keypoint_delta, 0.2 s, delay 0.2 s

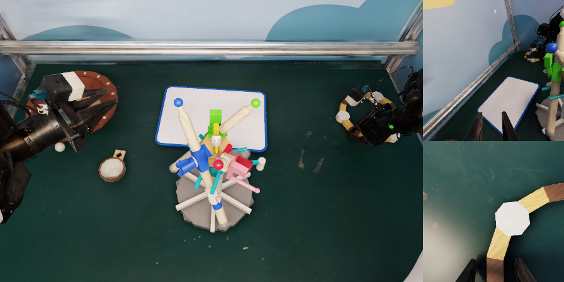R 402 686 483, -33 87 38, 74 -1 67, 41. L -185 423 363, 74 8 67, 62 31 -72, 24. Camera 703, 1 84 54, 100 -1 0

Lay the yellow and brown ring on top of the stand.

R500500500530500527470500473 L500500500497499503503502497
